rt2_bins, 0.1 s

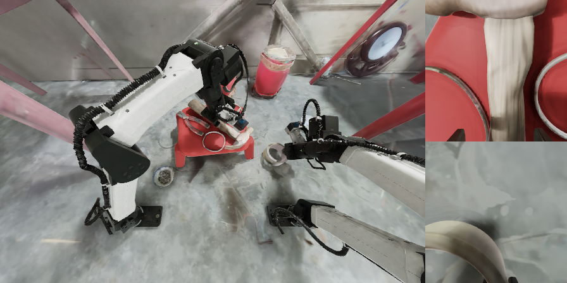R 254 -328 59, 35 4 -94, 10 -99 0, 13. L 326 -31 192, 8 -26 -96, -70 67 -24, 51. Camera 41 5 564, 47 0 -88, 0 -100 -1

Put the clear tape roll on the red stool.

0 142 129 139 128 128 129 255 127 130 136 123 124 128 115
